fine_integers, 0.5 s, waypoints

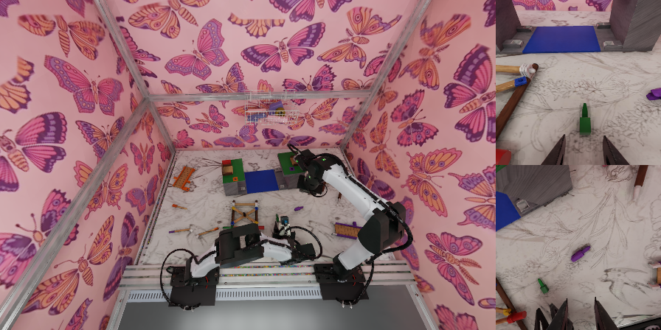R 301 -192 173, 16 -6 -98, -34 -94 0, 24. L 204 -74 42, 92 5 -39, 5 -100 -1, 33. Camera -121 73 886, 64 0 -77, -2 -100 -1
30086,-19243,17310,30522,-5346,2700,2410,20383,-7415,4246,-25909,-594,-17170,3294

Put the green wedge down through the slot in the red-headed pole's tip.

30123,-19226,17322,30516,-5430,2617,2480,22189,-7043,2446,-25917,-660,-17120,3414
